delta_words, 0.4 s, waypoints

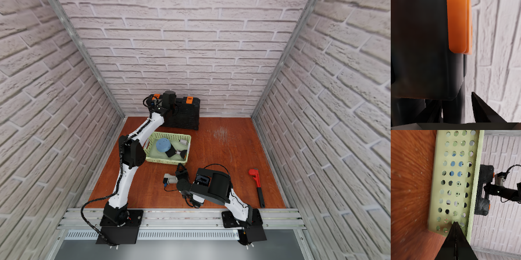R -91 741 316, -30 14 94, -11 -99 11, 0. L -173 537 707, -17 29 94, 4 -95 31, 49. Camera 800, 1 78 63, 100 -1 0

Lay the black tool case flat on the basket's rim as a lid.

R right 1 tipaway 0 L right 1 away 1 tipaway 0 open 1
